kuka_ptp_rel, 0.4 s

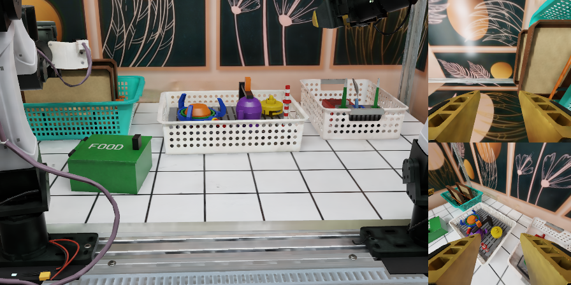R joints -5 84 72 -17 -43 -19, 427 -234 289, 70 61 -36, 65 -76 -3, 59. L joints 12 76 29 48 10 90, 406 360 239, 100 3 1, 1 1 -100, 57. Camera -572 51 403, 93 -4 -37, -4 -100 0

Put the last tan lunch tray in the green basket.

R: GRIP(60.1)
L: PTP_REL {A1 0.03, A2 -0.09, A3 0.12, A4 -0.10, A5 0.04, A6 0.00}
L: GRIP(57.6)
